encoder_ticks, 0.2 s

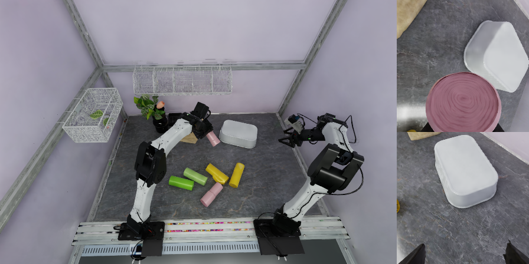R joints -33 111 96 -68 -49 -79, 398 -408 189, 48 59 -65, 77 -64 -2, 71. L joints -32 123 114 -46 10 -60, 453 -13 164, 38 -43 -82, 31 -78 55, 39. Camera -118 53 870, 63 -1 -78, -2 -100 0
1677,3310,3145,1275,1494,1153,71,1679,3451,3342,1522,2157,1362,39

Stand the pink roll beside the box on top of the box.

1677,3310,3146,1275,1494,1153,72,1646,3428,3316,1688,2115,1571,0
